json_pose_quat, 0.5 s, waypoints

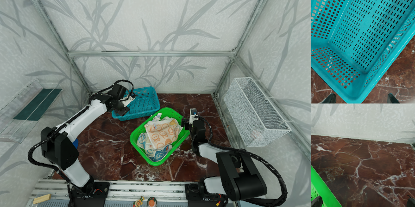R 391 -274 138, 96 -5 -29, -1 -99 11, 92. L 420 164 191, 51 0 -86, -62 -69 -37, 56. Camera -68 -66 820, 64 3 -77, 2 -100 -2
{"right": {"position": [0.391, -0.274, 0.138], "rotation": [0.047, 0.802, 0.026, 0.595], "gripper": 0.092}, "left": {"position": [0.420, 0.164, 0.191], "rotation": [0.103, -0.887, 0.379, -0.244], "gripper": 0.056}}

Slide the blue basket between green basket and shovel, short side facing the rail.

{"left": {"position": [0.444, 0.086, 0.152], "rotation": [0.072, -0.777, 0.616, -0.111], "gripper": 0.055}}
